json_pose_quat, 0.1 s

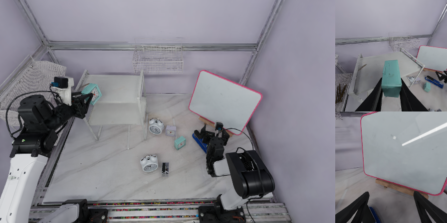R 378 -318 130, 96 -26 -14, -27 -96 -3, 91. L 342 244 422, 91 -38 -16, -38 -93 4, 32. Camera -124 -47 879, 64 -3 -77, -2 -100 1
{"right": {"position": [0.378, -0.318, 0.130], "rotation": [0.078, 0.745, -0.111, 0.653], "gripper": 0.091}, "left": {"position": [0.342, 0.244, 0.422], "rotation": [0.139, 0.751, -0.133, 0.632], "gripper": 0.032}}

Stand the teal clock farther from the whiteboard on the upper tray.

{"left": {"position": [0.388, 0.267, 0.420], "rotation": [0.056, 0.769, -0.015, 0.637], "gripper": 0.000}}
